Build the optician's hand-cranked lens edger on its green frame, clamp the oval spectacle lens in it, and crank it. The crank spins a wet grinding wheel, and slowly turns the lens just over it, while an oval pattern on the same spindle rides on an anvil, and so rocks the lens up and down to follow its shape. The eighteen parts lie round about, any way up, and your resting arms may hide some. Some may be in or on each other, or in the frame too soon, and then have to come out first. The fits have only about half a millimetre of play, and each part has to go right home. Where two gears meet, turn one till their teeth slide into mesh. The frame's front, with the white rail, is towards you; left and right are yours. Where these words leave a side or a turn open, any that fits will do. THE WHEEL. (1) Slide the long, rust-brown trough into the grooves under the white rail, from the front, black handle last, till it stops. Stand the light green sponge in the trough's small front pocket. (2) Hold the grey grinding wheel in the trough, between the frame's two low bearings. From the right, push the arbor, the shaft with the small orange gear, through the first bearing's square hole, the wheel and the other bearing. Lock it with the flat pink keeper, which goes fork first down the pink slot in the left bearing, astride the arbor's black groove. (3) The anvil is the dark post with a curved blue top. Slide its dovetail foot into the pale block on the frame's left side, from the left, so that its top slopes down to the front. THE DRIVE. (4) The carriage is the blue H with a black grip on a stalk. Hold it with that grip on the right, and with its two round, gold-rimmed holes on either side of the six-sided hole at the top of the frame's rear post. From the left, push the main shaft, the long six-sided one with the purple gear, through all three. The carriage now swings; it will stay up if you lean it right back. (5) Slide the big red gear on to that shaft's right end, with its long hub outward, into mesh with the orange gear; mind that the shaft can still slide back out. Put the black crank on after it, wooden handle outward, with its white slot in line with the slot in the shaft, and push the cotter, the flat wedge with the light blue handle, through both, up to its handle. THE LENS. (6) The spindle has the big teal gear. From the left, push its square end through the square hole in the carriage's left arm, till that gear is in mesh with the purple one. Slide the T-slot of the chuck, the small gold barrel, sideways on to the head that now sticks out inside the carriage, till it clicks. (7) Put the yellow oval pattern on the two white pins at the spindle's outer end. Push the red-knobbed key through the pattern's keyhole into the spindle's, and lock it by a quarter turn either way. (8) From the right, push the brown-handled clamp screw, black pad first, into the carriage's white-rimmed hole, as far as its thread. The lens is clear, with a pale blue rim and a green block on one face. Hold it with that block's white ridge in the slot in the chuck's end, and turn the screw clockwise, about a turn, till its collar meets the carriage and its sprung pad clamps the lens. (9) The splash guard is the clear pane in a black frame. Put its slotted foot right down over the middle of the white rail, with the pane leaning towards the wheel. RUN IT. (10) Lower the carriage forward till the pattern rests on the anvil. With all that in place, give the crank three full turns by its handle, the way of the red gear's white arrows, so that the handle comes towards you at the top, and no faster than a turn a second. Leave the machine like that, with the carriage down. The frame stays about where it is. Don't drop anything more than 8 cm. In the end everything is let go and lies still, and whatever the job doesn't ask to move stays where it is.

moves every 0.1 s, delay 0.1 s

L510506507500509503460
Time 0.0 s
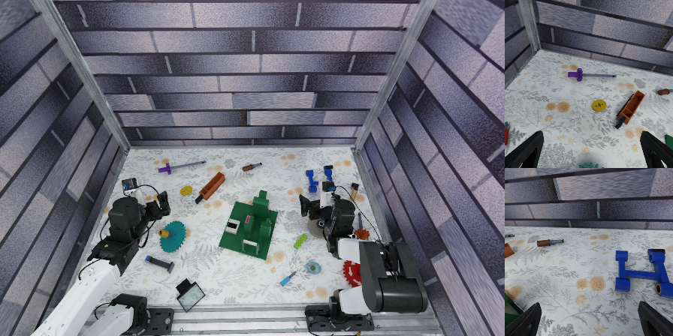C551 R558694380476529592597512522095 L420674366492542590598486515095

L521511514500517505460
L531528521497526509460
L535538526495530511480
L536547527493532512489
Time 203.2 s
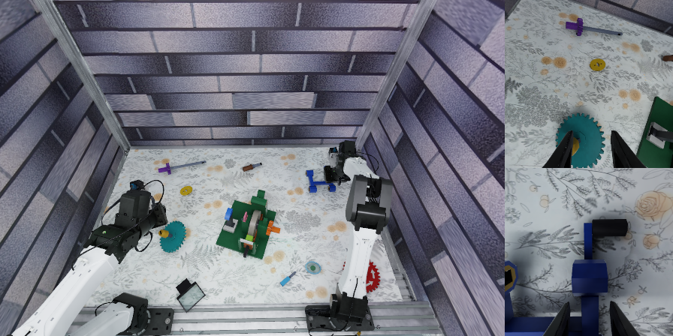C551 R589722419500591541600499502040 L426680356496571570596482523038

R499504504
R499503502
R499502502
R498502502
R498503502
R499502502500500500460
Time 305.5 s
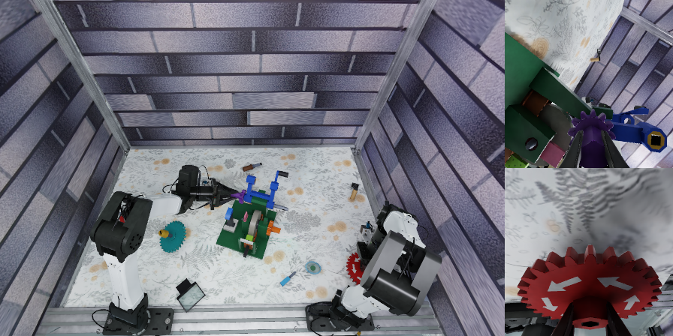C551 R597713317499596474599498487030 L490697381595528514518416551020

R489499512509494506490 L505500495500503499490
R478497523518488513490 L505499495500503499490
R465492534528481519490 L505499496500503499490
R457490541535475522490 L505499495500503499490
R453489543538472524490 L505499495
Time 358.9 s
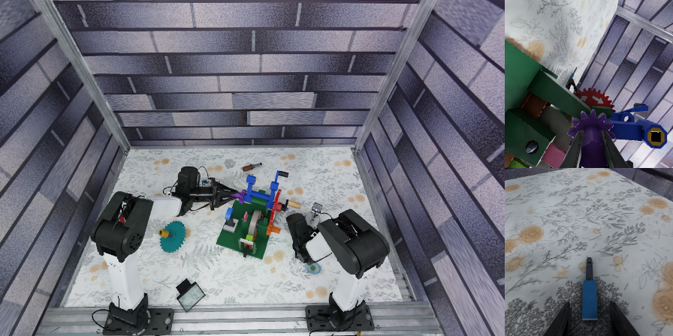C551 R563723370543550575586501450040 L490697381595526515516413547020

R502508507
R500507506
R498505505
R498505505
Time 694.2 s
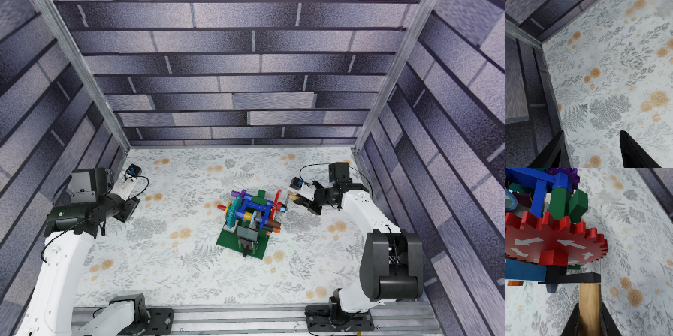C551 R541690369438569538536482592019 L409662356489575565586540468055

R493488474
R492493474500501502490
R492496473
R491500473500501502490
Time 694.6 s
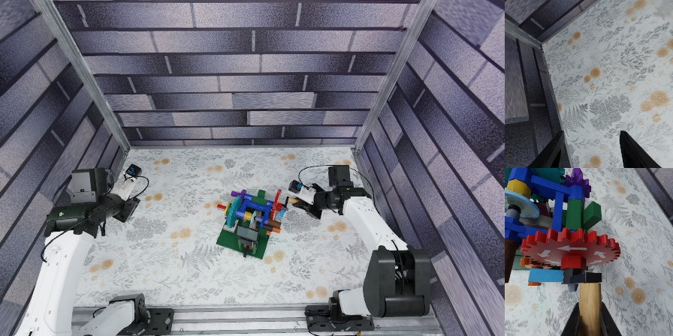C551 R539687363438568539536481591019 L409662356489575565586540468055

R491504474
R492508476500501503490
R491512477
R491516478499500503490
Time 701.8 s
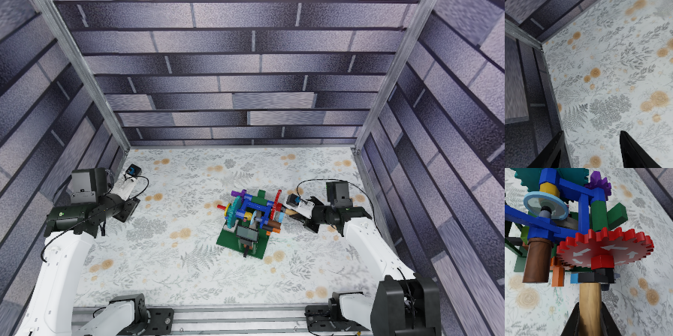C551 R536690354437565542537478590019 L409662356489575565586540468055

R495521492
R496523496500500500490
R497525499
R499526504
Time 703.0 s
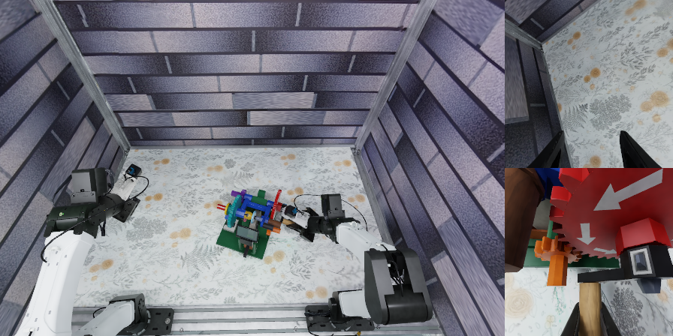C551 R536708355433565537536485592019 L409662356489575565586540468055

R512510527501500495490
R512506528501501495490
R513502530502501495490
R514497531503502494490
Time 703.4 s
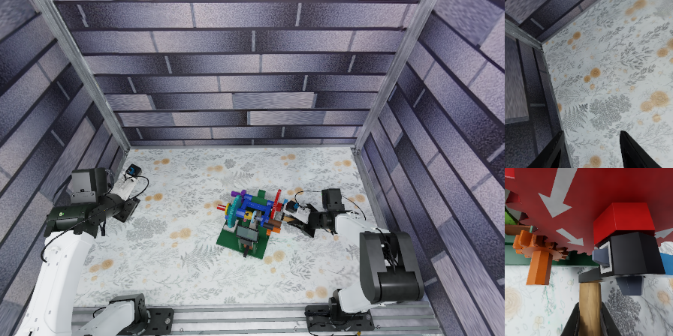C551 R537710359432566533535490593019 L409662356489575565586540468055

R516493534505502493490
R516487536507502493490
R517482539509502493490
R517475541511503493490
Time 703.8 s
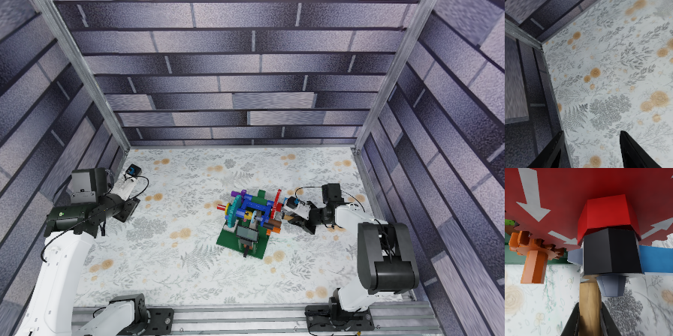C551 R538710360432569526535498594019 L409662356489575565586540468055

R518469543514503494490
R517463542516503494490
R516457542517502495490
R514451540519502496490
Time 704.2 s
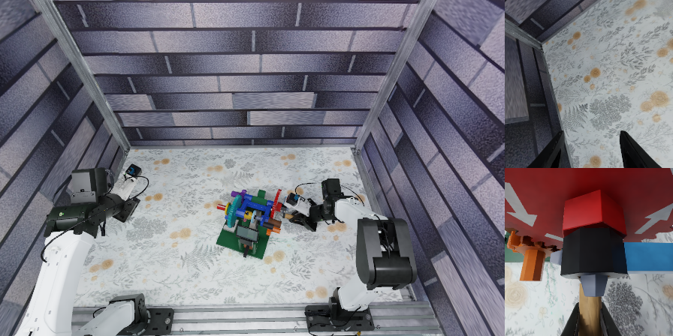C551 R539709360435573522535503593019 L409662356489575565586540468055

R513445541521502497490
R511439539523502498490
R510439540525501498490
R509440542526501499490
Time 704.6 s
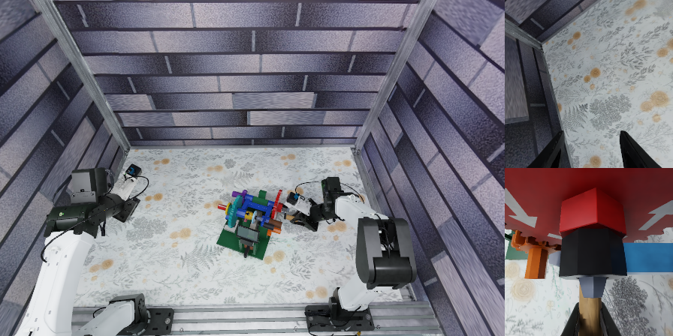C551 R540708359437575518536508593019 L409662356489575565586540468055

R508440544528501499490
R508440545529500499490
R508440545529500499490
R508440546529500499490
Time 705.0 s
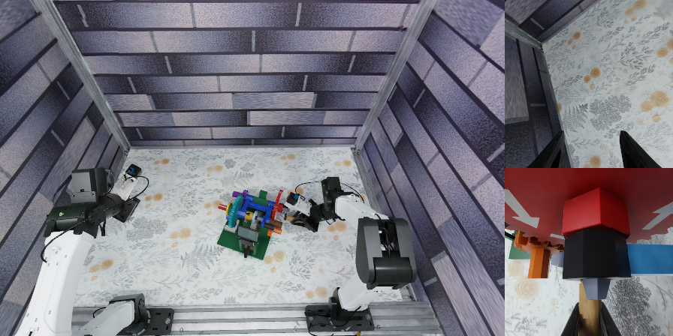C551 R540708358437576517536509593019 L409662356489575565586540468055

R508440546530500500490
R508440547530500500490
R508440547530501499490
R508440547530501500490
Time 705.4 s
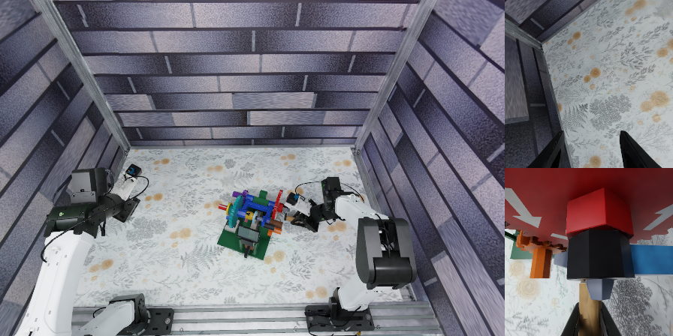C551 R540708358437576517536510593019 L409662356489575565586540468055

R508440547530501500490
R508440547530501500490
R508440547530501500490
R500500500500500500490
hold
R501498502
R502497506503500498490
R503497507504500498490
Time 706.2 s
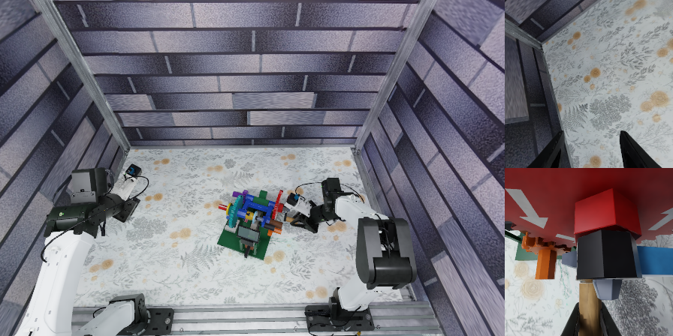C551 R539708357435575516536512592019 L409662356489575565586540468056

R503497507504500498522
R503497507504500498522
R503497507504500498518
R503499506503500498500
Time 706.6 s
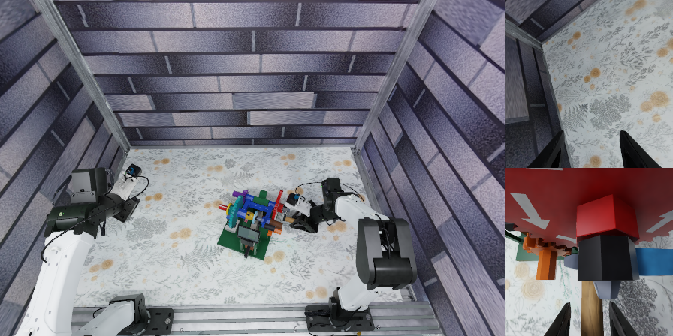C551 R539708357435574516536512592039 L409662356489575565586540468056

R503500505502500498500
R503500505502500498500
R503500505502500498500
R503500505502500498500
R503500504
R502501503
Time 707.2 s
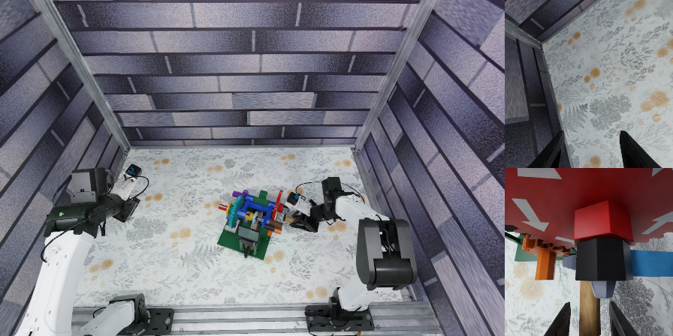C551 R539707358436575517537510593039 L409662356489575565586540468056

R507496496500499499500
R512489490498498499500
R515484490
R514481490
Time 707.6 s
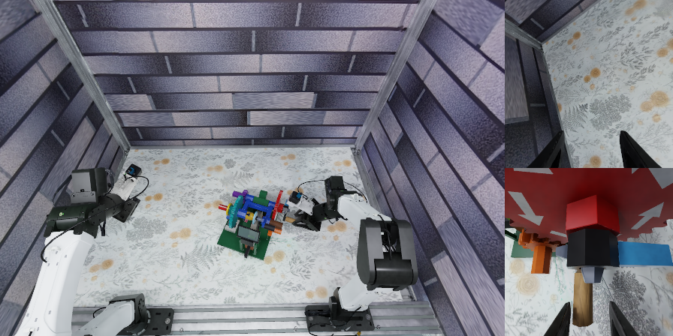C551 R543705359437575519537508593039 L409662356489575565586540468056

R510484491499499500500
R508488492499500501500
R503493492
R500495494
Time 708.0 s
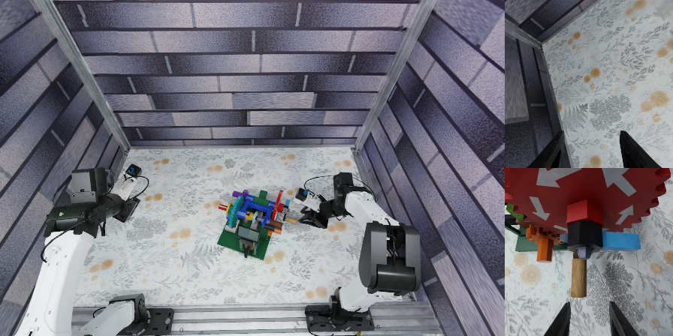C551 R547701359438575520537506593039 L409662356489575565586540468056

R497497494
R497498494
R497498494
R497498495
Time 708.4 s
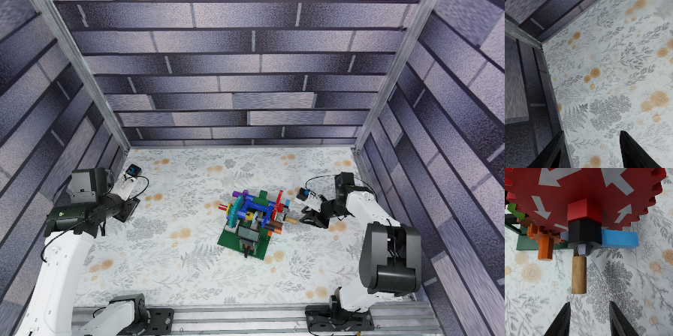C551 R547701358438576520537506593039 L409662356489575565586540468056

R497498495
R498498497
R498498498
R498499499
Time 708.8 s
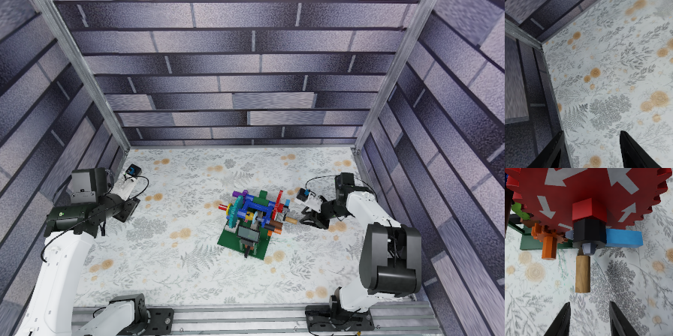C551 R547700357437576519537508593039 L409662356489575565586540468056

R498499500
hold
hold
hold
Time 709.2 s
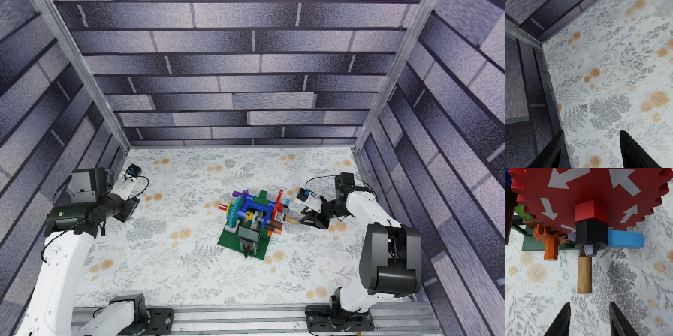C551 R547700357437575518537508593039 L409662356489575565586540468056

hold
R495504506503502499500
R491509512505503499500
R492509511504503499500
R491514507502503499500
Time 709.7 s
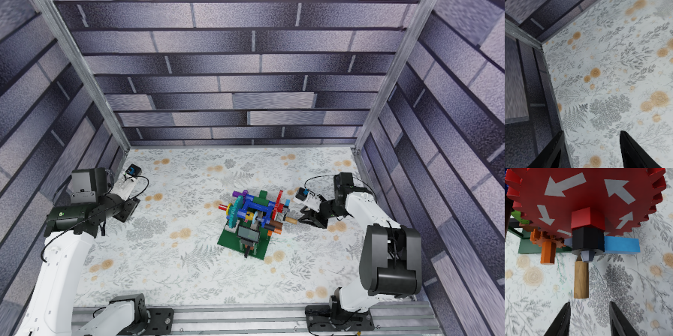C551 R544700359436574522537505593039 L409662356489575565586540468056

R492516505501503499500
R493516502
R494516501
R495515502499502498500
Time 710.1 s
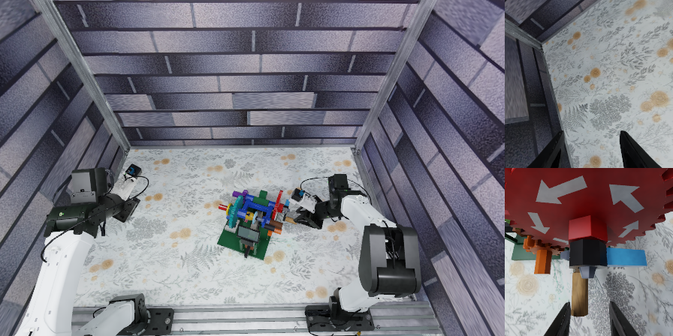C551 R542702360436573523538504592039 L409662356489575565586540468056

R495516501498502498500
R496516501498501497500
R498518499497501497500
R498520497496501497500
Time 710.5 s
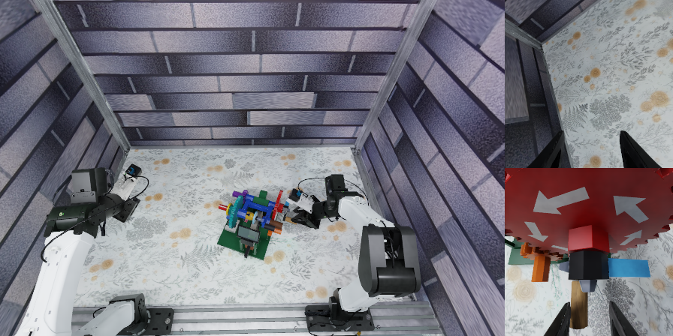C551 R540703360435572524537502593039 L409662356489575565586540468056

R498522495495501497500
R499521496495501497500
R500518497495502497500
R502516498496502497500
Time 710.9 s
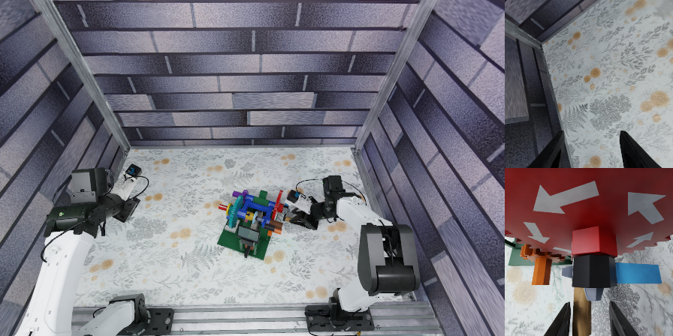C551 R539704360435573523537504593039 L409662356489575565586540468056

R502515498496502497500
R502515498497501497500
R502516498496501497500
R502514497497501497500
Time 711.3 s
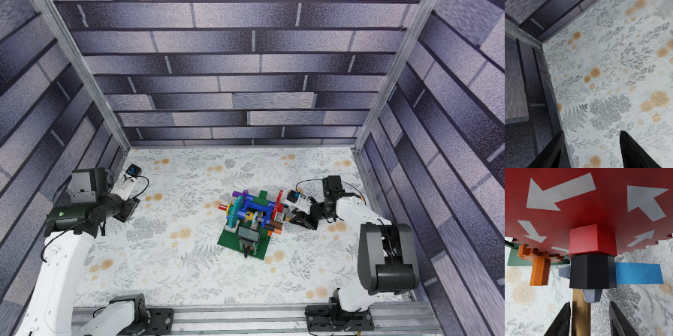C551 R539706360436574522537505593039 L409662356489575565586540468056

R502509498498501498500
R501503500
hold
hold
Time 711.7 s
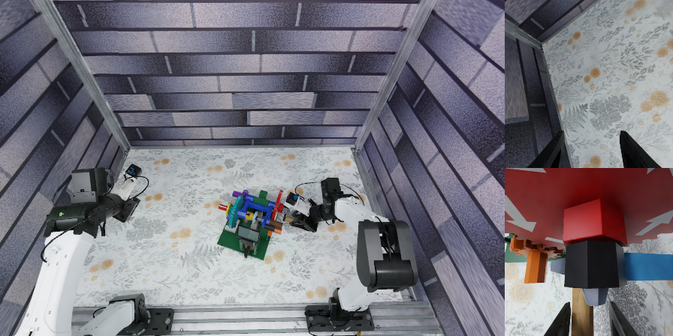C551 R539708359438575521538506592039 L409662356489575565586540468056

hold
R499499500500500500461
R499499500500500500461
R499499500500500500483
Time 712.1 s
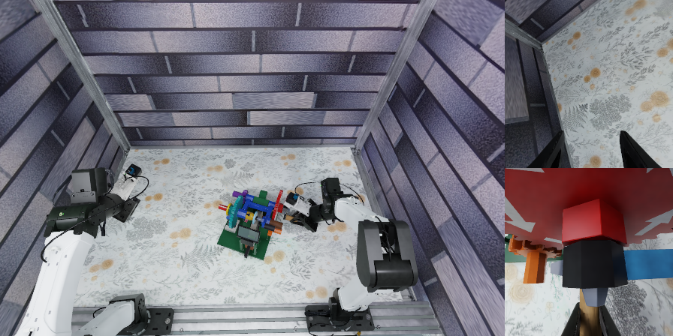C551 R539708359438575521538506592018 L409662356489575565586540468056

R500499500500500500483
R500499500500500500483
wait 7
R502499503501500500490
R503499506502500499490
R504499508503500498490
R504499508503500498490
R506499511503500498490
R507498513504500498490
R507498514504500498490
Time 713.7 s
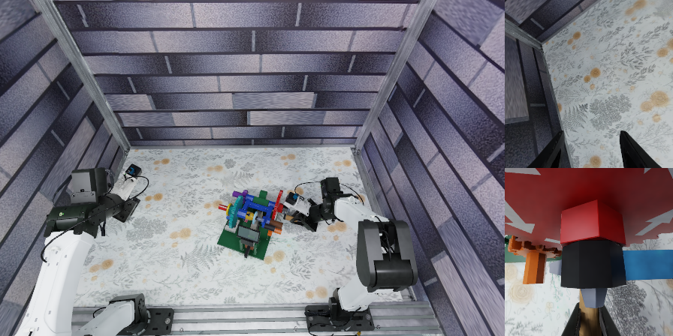C551 R539708360438576521538506592018 L409662356489575565586540468056

R506498515504499499490
R507498517503500499490
R506498516504500499490
R507497518505500499490
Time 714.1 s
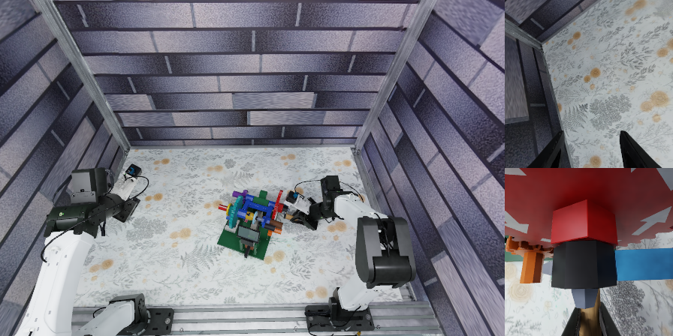C551 R540708360438576519537508592018 L409662356489575565586540468056

R508497520505500498490
R508497521506500498490
R509496522506501498490
R509495523507501498490
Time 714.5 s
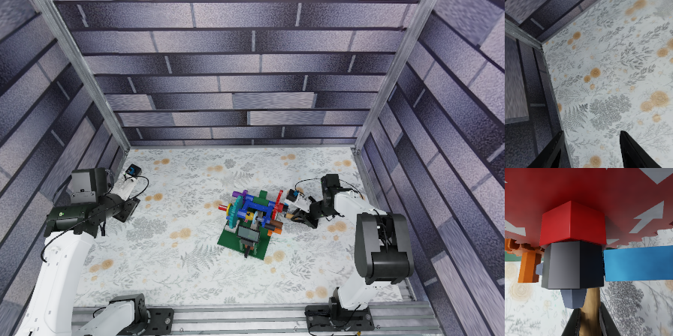C551 R540708361437576517537509593018 L409662356489575565586540468056

R510494524507501498490
R510493525508501498490
R510492526508501498490
R510491524508501498490
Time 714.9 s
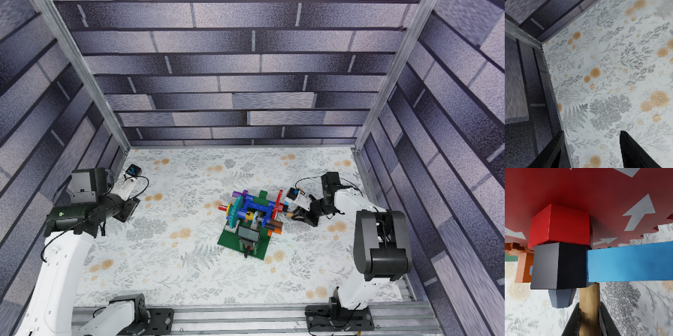C551 R540708363437576516537511592018 L409662356489575565586540468056

R510490525508501498490
R510488525508501499490
R510488523508501499490
R509487522508501499490
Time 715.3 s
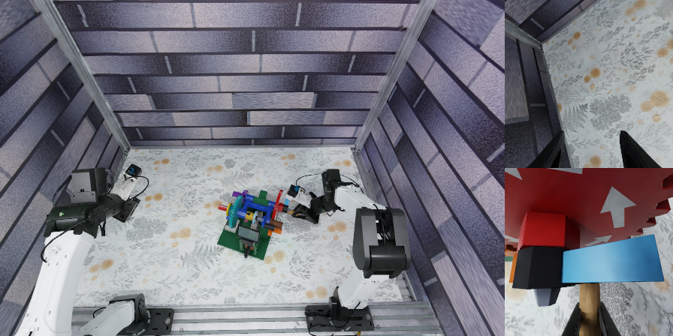C551 R541707365438577516537510592018 L409662356489575565586540468056

R509487521508501499490
R509487521508501499490
R508486519507501500490
R507487516505501500490
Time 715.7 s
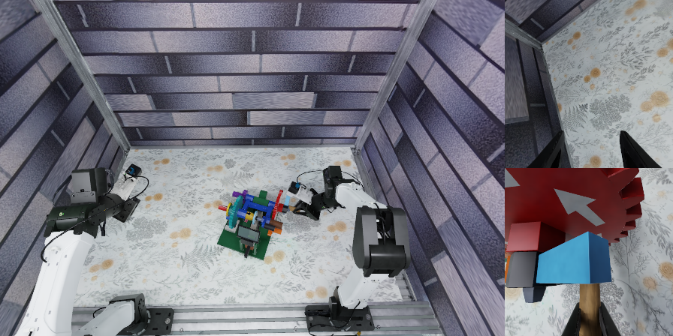C551 R542705368439577519537507592018 L409662356489575565586540468056

R507488515505500500490
R507486515505500500490
R507485515506500500490
R506486514506500500490
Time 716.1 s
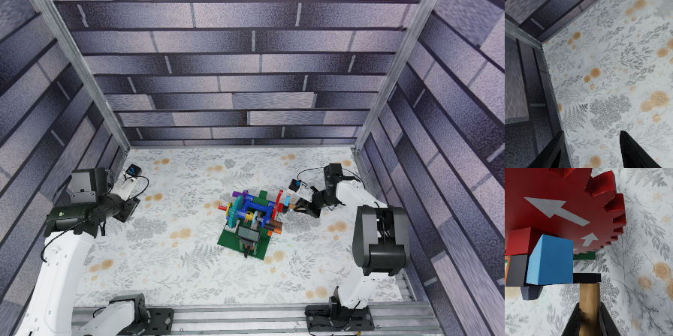C551 R543703369439577518537508592018 L409662356489575565586540468056

R506486513505500501490
R506485512505500501490
R506485511505500501490
R505485512506500501490
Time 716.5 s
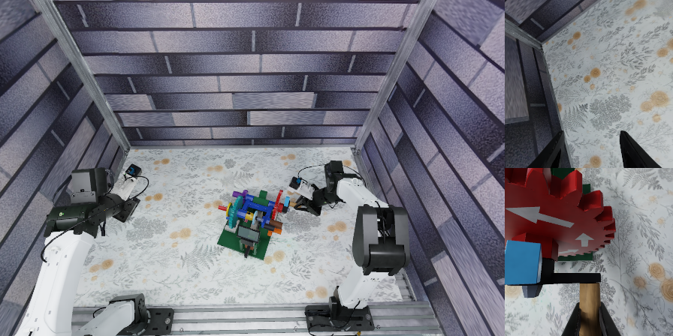C551 R543701370439577519538507592018 L409662356489575565586540468056

R505484512506500501490
R505484512506500501490
R505485512506500501490
R505487511506500501490
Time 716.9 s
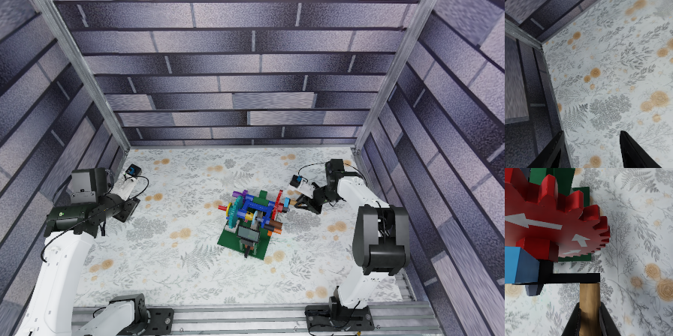C551 R543700371439577519537507592018 L409662356489575565586540468056

R505489511506501501490
R505489511506501501490
R505489510506500501490
R505489511506500501490
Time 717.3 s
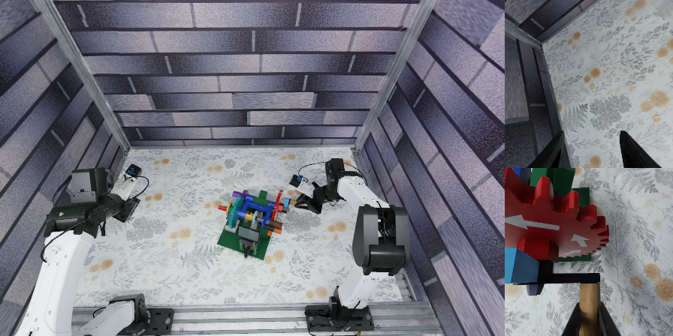C551 R543700371439577519537507592018 L409662356489575565586540468056

R504489510506500501490
R504491509506501501490
R504494509505501500490
R504494508505501500490
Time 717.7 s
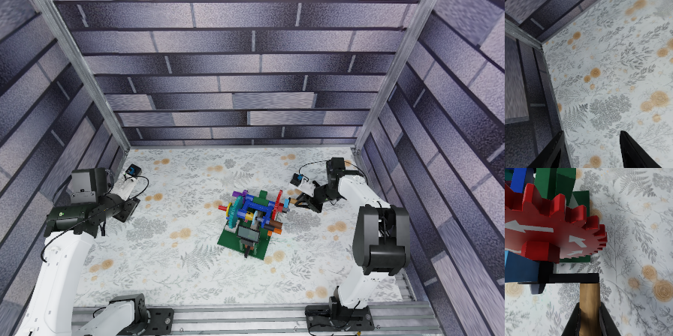C551 R543698371438576519537507593018 L409662356489575565586540468056

R504495508505501500490
R503493506504501499490
R503492504503500498490
R502489503502500498490
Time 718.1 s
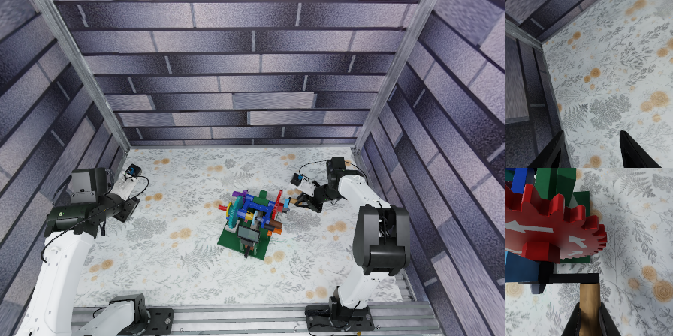C551 R543698371438576519537507593018 L409662356489575565586540468056

R501487503502500497490
R501486502502500497490
R501485501503500498490
R501484500503500498490
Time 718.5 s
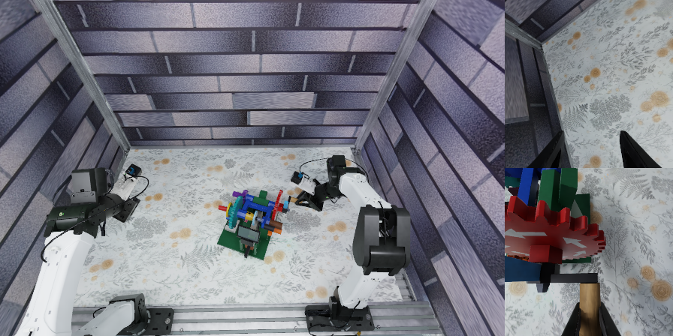C551 R543696371438576518537508593018 L409662356489575565586540468056

R500482499503500498490
R499478497504500498490
R498477495504500498490
R498477492504501497490
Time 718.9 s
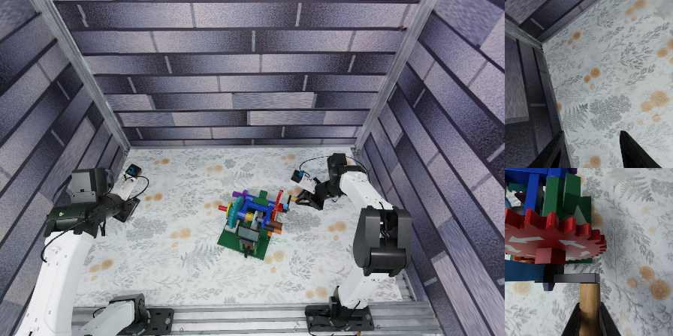C551 R543692370438576518536507593018 L409662356489575565586540468056

R497479491503501498490
R496482489503501498490
R495484488503501498490
R495487487503501498490
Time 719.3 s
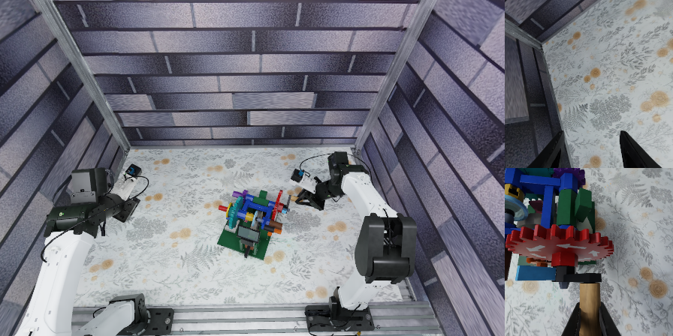C551 R542688367438577519536507593018 L409662356489575565586540468056

R494489485503501498490
R494492484503501499490
R493494484503501499490
R492497483
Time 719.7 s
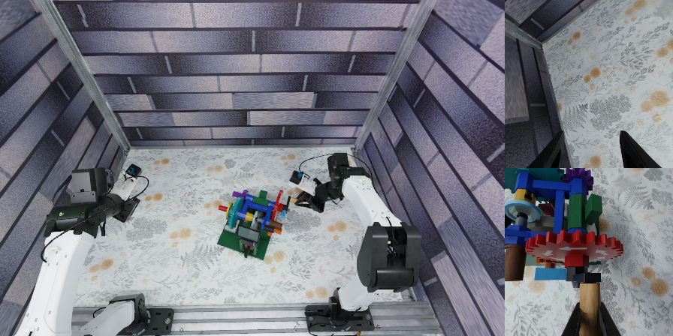C551 R541686364439577521537504593018 L409662356489575565586540468056

R491499482
R491502480
R490505478500500500490
R489508477
